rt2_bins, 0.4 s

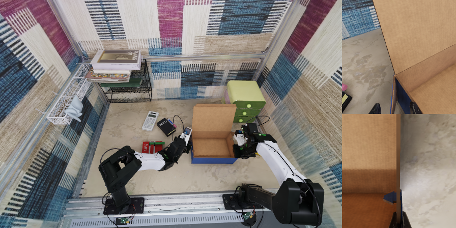R 214 -315 93, 17 5 -99, -3 -100 -5, 5. L 322 -46 123, 79 -49 -36, -55 -84 -5, 32. Camera -109 46 883, 63 0 -78, -3 -100 -3

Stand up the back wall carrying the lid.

0 128 128 128 128 128 128 255 125 128 132 138 150 128 169
